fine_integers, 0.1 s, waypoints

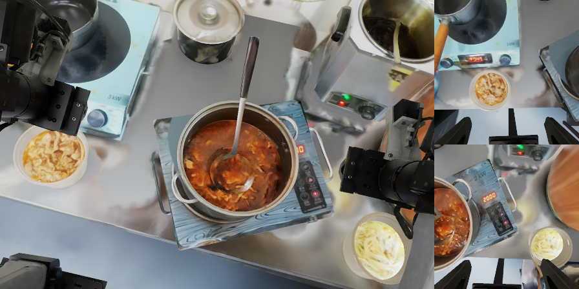R 280 -267 305, 41 1 -91, 2 -100 0, 81. L 264 242 310, 44 -2 -90, -5 -100 0, 81. Camera 11 6 872, 41 -4 -91, 21 -97 13
28048,-26743,30542,-30618,-334,-6614,8058,26374,24236,31022,30492,-804,7011,8145

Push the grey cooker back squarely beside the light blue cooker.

29740,-26673,26256,-31662,-1858,-4264,5796,23333,19064,28692,30387,-341,7823,6316
